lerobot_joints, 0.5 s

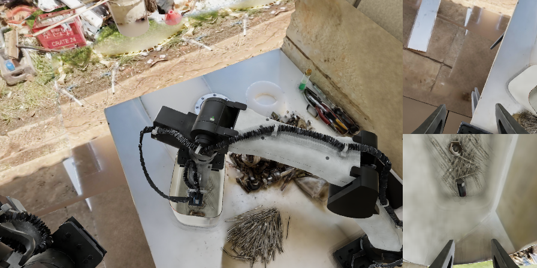R joints 46 134 135 -82 12 -104, 363 94 143, 26 -3 -97, 50 86 11, 43. L joints 34 76 97 -84 6 11, 237 372 309, 43 17 -89, 38 -93 0, 59. Camera 121 199 713, 46 -21 -86, -42 -91 0
{"right_j1.pos": 46.1, "right_j2.pos": 133.7, "right_j3.pos": 134.8, "right_j4.pos": -81.7, "right_j5.pos": 12.0, "right_j6.pos": -104.3, "right_grip.pos": 46, "left_j1.pos": 34.2, "left_j2.pos": 76.4, "left_j3.pos": 97.4, "left_j4.pos": -83.8, "left_j5.pos": 5.8, "left_j6.pos": 10.6, "left_grip.pos": 63}

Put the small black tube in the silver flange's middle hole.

{"right_j1.pos": 46.1, "right_j2.pos": 141.0, "right_j3.pos": 131.7, "right_j4.pos": -79.3, "right_j5.pos": 12.1, "right_j6.pos": -102.1, "right_grip.pos": 45, "left_j1.pos": 34.2, "left_j2.pos": 76.4, "left_j3.pos": 97.4, "left_j4.pos": -83.8, "left_j5.pos": 5.8, "left_j6.pos": 10.6, "left_grip.pos": 64}
